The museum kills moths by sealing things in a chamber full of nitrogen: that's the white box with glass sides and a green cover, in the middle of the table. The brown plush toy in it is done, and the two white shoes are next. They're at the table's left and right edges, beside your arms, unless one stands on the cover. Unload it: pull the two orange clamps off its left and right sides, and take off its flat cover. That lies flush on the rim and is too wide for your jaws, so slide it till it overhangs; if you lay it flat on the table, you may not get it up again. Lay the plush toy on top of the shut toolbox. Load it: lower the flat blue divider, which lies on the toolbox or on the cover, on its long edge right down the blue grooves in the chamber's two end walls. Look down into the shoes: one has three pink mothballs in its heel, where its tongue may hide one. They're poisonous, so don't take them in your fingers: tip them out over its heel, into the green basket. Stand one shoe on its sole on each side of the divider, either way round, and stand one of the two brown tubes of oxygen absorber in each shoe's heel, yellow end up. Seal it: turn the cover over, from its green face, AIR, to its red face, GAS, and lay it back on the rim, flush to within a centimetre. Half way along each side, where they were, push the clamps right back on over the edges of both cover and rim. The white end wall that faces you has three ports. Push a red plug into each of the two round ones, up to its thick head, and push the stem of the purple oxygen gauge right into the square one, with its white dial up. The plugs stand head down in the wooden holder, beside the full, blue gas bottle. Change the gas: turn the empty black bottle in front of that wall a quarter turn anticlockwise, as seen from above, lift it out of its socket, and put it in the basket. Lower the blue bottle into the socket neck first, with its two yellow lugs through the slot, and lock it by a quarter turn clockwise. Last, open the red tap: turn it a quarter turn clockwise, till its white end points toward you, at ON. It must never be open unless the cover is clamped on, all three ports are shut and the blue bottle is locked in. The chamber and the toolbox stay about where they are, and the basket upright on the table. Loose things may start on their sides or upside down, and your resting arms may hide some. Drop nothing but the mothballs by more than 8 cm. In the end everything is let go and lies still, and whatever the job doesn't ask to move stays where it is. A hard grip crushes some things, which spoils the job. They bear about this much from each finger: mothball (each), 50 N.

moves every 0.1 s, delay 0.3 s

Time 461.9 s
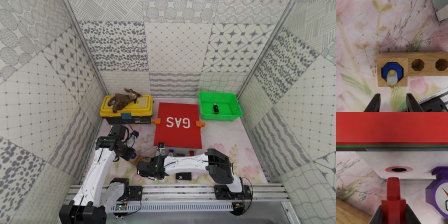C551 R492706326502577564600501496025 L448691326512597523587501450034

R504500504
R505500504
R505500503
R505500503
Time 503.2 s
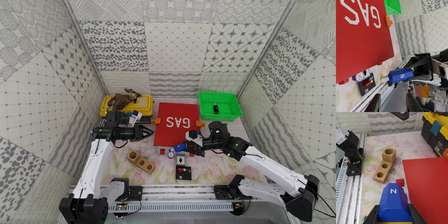C551 R522666325416553509512502599036 L480653337585545526551418476033

R505523498500497472490 L469512501507498529500
R505522498500497472490 L468511502507498529500
R505522498500497472490 L468512503507498529500
R505524497499497472490 L467510503507498529500
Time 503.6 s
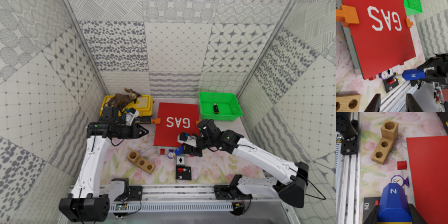C551 R521674324434575505509502600036 L472654340570563534571437469033

R506525498499497472490 L468509504507497528500
R507518498500498479490 L475508501504498521500
R508515498500498484490 L477507500504498520500
R507511497501498488490 L479505500504499519500
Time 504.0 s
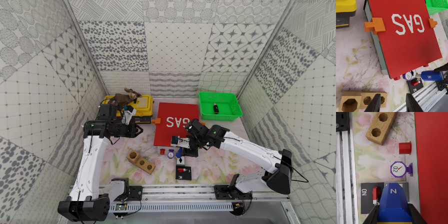C551 R520682324457590502507502600036 L463655343551574543586460467033

R503510498500498489490 L480503501505499519500
R500506498500498492490 L484501500504500515500
R500503498500498495490 L485500500504500513500
R501500498501498498490 L486499500505500512500
